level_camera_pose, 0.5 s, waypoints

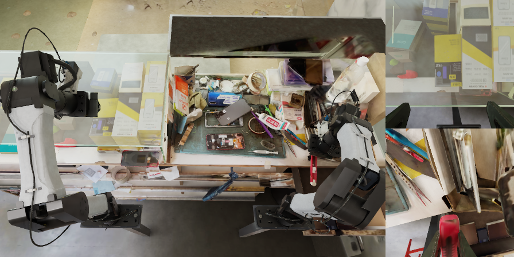R 460 801 329, 8 99 8, 96 -5 -26, 21. L -327 588 388, 1 89 46, 100 -1 0, 92. Camera 887, 1 88 47, 100 -1 0
R615700332508599508596495474021 L418647347501589546600499500092

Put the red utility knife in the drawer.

R636699307508599507562500421000
